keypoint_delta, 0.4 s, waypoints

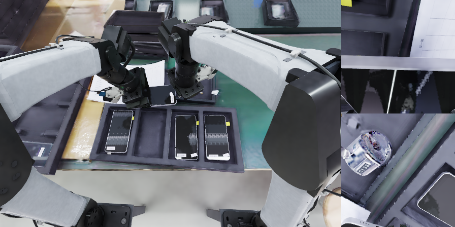R 29 442 319, -2 99 17, 50 16 -85, 7. L -94 452 320, 38 91 18, -14 -14 98, 76. Camera 551, -2 88 48, 100 3 0

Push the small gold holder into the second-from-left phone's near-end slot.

R499512504507503488500500500 L500500500503503484497499516
